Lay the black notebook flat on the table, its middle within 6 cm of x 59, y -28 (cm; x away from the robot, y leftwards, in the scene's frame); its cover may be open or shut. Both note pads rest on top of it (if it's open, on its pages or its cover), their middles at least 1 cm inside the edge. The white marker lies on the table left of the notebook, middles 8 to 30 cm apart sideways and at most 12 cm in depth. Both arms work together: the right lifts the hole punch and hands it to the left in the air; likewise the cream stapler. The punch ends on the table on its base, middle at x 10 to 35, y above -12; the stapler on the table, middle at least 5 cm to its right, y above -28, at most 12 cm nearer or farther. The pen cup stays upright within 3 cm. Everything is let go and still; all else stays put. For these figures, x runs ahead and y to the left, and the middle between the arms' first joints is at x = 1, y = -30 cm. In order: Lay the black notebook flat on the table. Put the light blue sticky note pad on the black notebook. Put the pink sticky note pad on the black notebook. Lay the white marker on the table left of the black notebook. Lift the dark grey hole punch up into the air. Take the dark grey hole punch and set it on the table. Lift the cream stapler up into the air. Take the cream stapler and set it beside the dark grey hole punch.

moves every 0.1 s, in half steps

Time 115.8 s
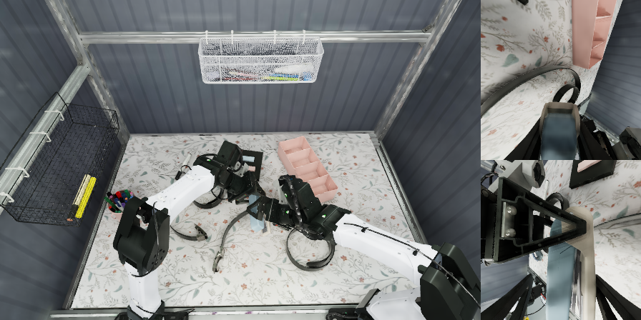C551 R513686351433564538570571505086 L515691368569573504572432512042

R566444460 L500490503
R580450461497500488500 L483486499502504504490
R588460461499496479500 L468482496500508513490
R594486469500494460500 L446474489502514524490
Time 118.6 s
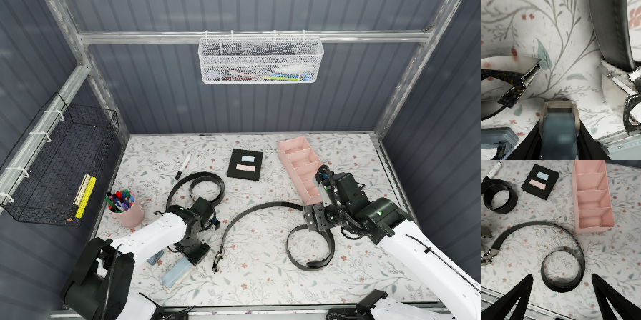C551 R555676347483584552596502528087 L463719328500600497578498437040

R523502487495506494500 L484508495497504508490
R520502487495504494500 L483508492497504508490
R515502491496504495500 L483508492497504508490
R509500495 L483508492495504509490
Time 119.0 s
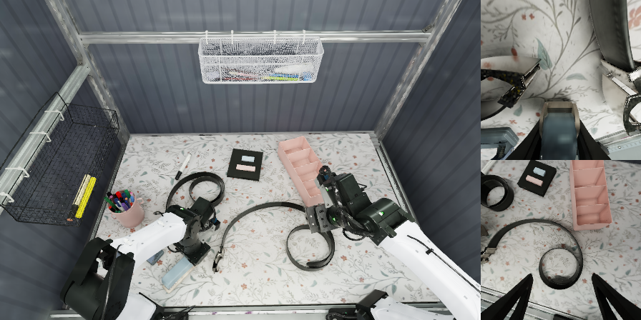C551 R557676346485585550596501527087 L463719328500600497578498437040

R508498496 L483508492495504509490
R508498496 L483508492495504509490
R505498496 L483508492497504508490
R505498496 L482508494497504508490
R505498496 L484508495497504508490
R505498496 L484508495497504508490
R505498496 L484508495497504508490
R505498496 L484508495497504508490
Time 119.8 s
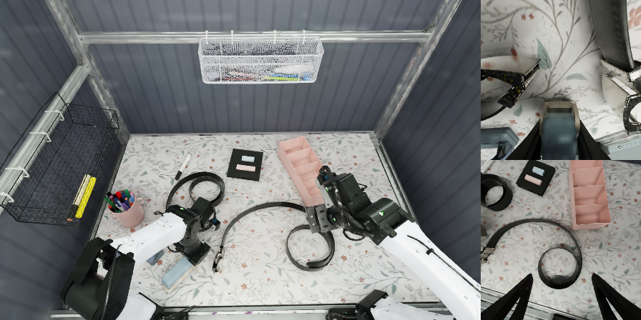C551 R558676346486585550596500527087 L463719328500600497577498437040

R504498498 L484508495497504508490
L484508495497504508490
L484508495497504508490
L484508495497502508490
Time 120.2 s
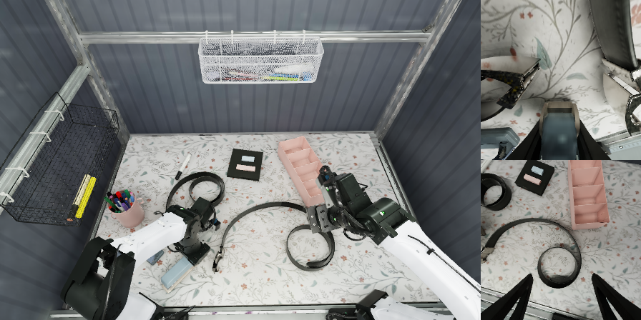C551 R558676346487585550596500526087 L462719328499600496576499436040

L486506495498500506490
L489506494
L489506494
L489506494
L489506494
L489506494
L489506494
L489506494
L489506494
L489506494
L489506494
L489506494498500506533
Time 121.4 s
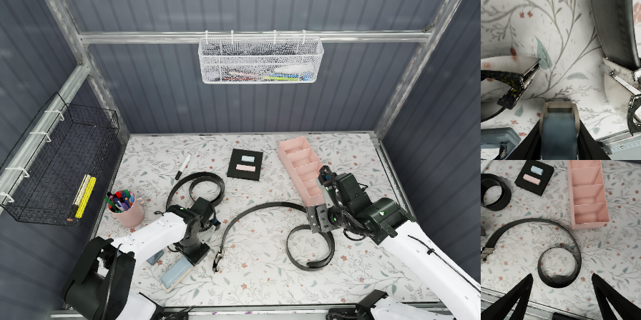C551 R558676346487585550597500526087 L462719328498600496576499435041

L489506494498500506533
L491504495498500503529
L504494501
L512490504502500494500
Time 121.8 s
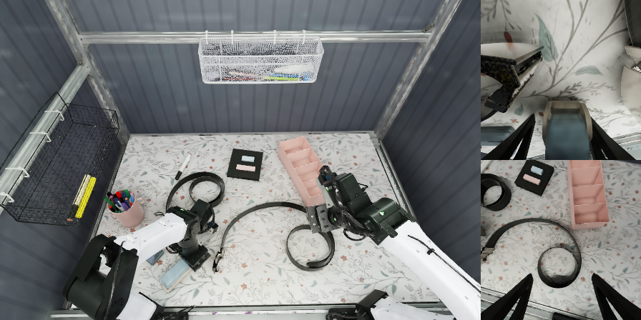C551 R558676346487585550597500526087 L459721327493600495576502435071

L513490503502500494500
L513490503500500493500
L516490502500500493500
L516490502500500493500
L516472502500500493500
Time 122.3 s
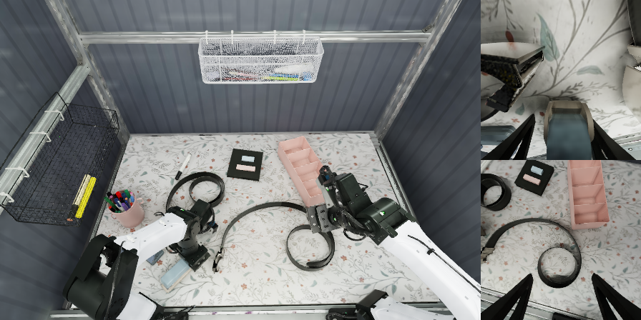C551 R558676346487585550597500526087 L459721327493600495576502435071

L516454502500500493500
L516432505502498491500
L520414510506498489500
L521396516512496484500
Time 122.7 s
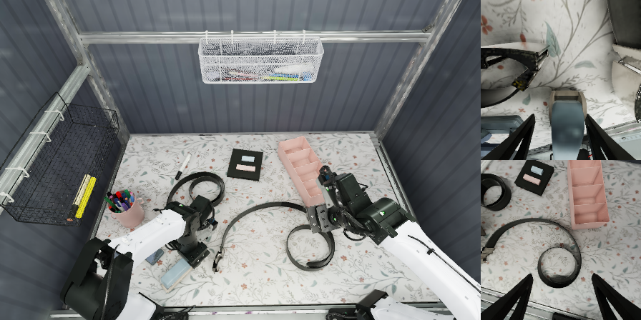C551 R558676346487585550597500526087 L459716328492600494576502435071

L516386515515494481500
L514376518517490478500
L514370518518490476500
L516382515518492476500
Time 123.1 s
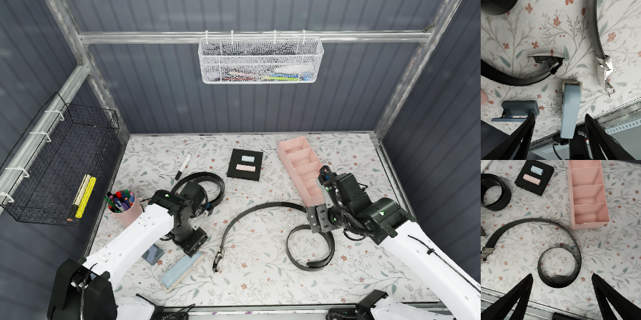C551 R558676346487585550597500526087 L459699333498600506579505439071

L518394509515494477500
L518428499509496482500
L518452496505498484500
L518468493502498484500
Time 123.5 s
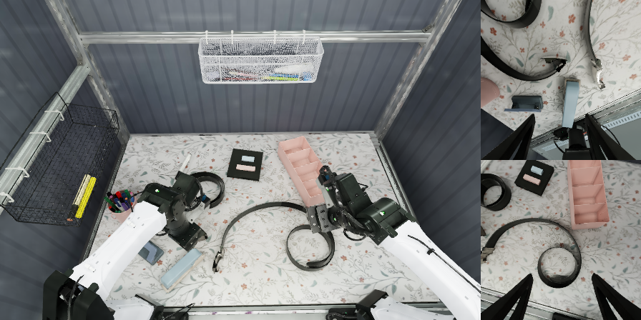C551 R558676346487585550597500526087 L458691334501600508580505441071

L521470496504500485500
L521470499505500484500
L523470500507500485500
L523470503507500485500
L522470501507500485500
L523470503507500485500
L523470503507500485500
L523470503507500485500
L523470503507500485500
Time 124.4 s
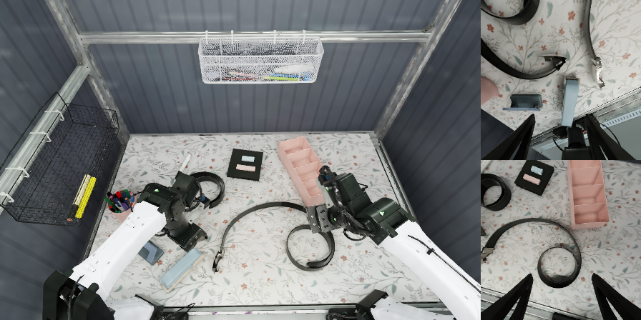C551 R558676346487586550597500526087 L458691333501600507581504441071

L523470503507500485500
L520472503508500486500
L514480501506500489500
L508492499502498494500
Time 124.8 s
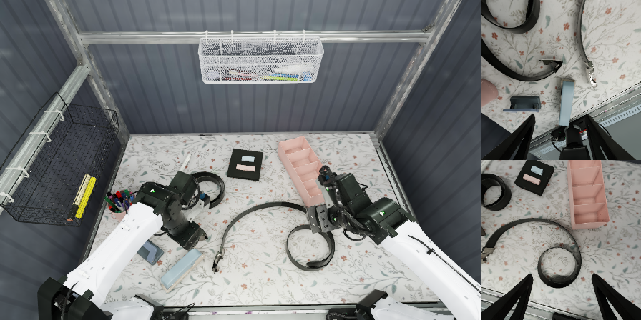C551 R558676346487586550597500526087 L460688333506599510580501441071

L506498499
L504498501
L504498501
L504498501
L503498502
L503498502
L503498502
L504498501
L504498501
L503498502
L503498502
L503498502
L503498502
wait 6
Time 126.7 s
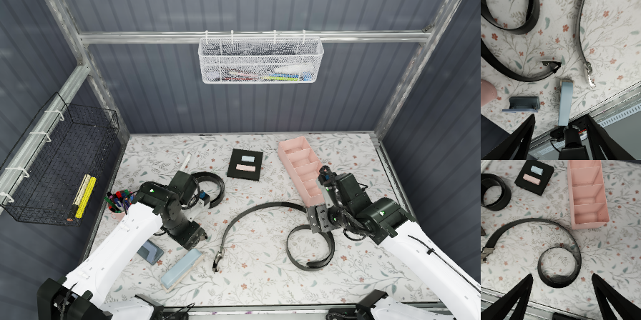C551 R558676346487586550597500526087 L460687333507599510581500441071

hold
hold
hold
hold
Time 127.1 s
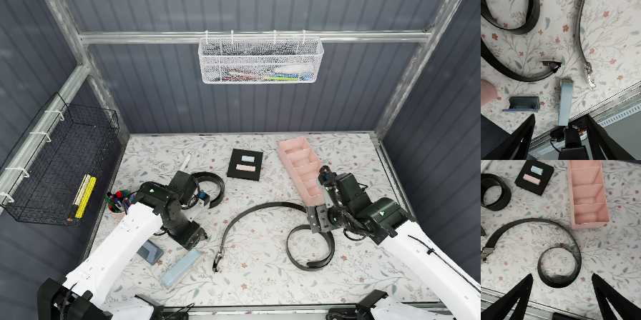C551 R558676346487586550597500526087 L460687333507599510581500441071

done
